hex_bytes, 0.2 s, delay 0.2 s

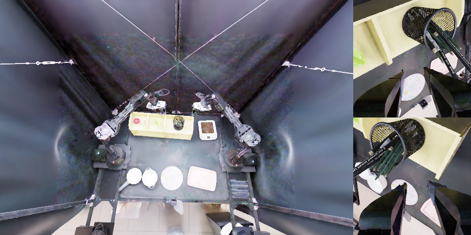R 142 922 472, -48 87 -14, 84 49 22, 23. L -82 922 476, 47 87 -14, 84 -49 -24, 23. Camera 1248, 2 90 44, 100 -2 0

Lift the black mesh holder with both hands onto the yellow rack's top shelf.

8008008007FC7F37FF9B38068057FC8008008009B8
